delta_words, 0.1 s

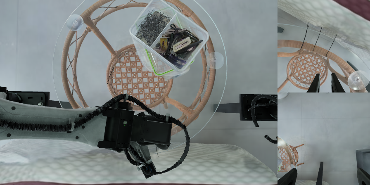R 449 387 274, 0 88 48, 100 0 0, 94. L -21 650 -80, 9 96 -27, -89 -4 -45, 18. Camera 704, -2 100 7, 100 2 0

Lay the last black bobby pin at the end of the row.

R right 0 open 1 L left 2 up 10 away 64 tipaway 3 ccw 32 tipleft 1 open 1
